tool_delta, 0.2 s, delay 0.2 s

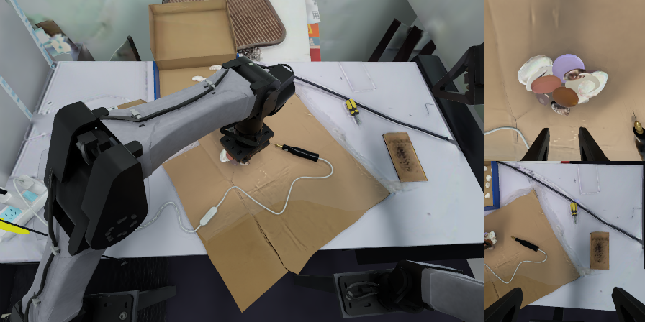R 341 248 241, -5 88 47, 100 2 9, 92. L 27 514 261, 2 100 1, 76 -3 64, 31. Camera 564, 3 90 43, 100 -3 0

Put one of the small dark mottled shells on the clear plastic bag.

R500500500 L500496501502500500499
